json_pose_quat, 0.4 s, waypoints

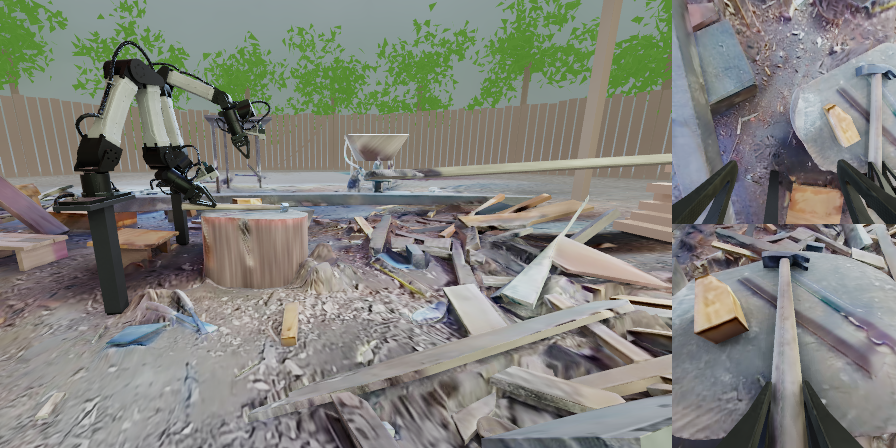R 219 -4 229, 79 9 -60, 13 -99 2, 29. L 307 266 396, 34 -1 -94, 11 -99 5, 93. Camera 523 -1158 404, 12 97 -22, 99 -12 0
{"right": {"position": [0.219, -0.004, 0.229], "rotation": [0.021, -0.893, -0.061, -0.445], "gripper": 0.029}, "left": {"position": [0.307, 0.266, 0.396], "rotation": [0.014, 0.984, 0.056, 0.171], "gripper": 0.093}}

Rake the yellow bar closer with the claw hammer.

{"right": {"position": [0.219, -0.005, 0.228], "rotation": [0.022, -0.891, -0.059, -0.449], "gripper": 0.062}, "left": {"position": [0.307, 0.267, 0.397], "rotation": [0.015, 0.984, 0.056, 0.171], "gripper": 0.094}}
